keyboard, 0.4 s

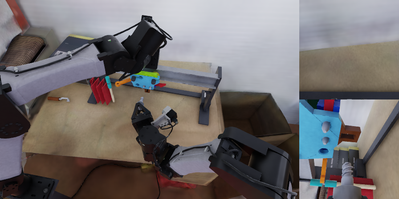R -36 563 365, -24 8 97, 22 98 -3, 25. L -8 424 502, 18 53 83, 98 1 -21, 24. Camera 673, 0 81 58, 100 0 0

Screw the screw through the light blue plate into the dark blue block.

R> f6 w15 j2 x13 L> x14
